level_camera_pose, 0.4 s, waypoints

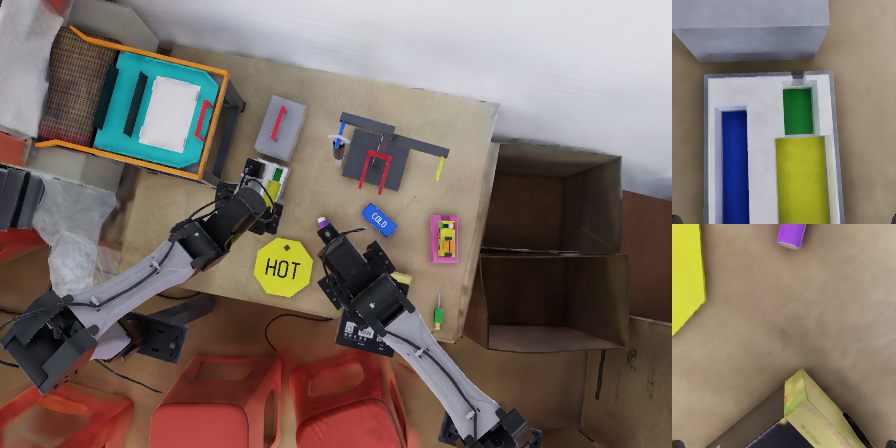R 28 910 -34, -13 98 17, 82 1 58, 87. L -165 955 118, 25 83 50, 93 -6 -37, 91. Camera 1010, 0 100 6, 100 0 0
R507728241487598517582501558087 L459739280525583550593494463091

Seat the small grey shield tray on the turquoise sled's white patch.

R507727241487598517582501558086 L458738280523583551594496465092
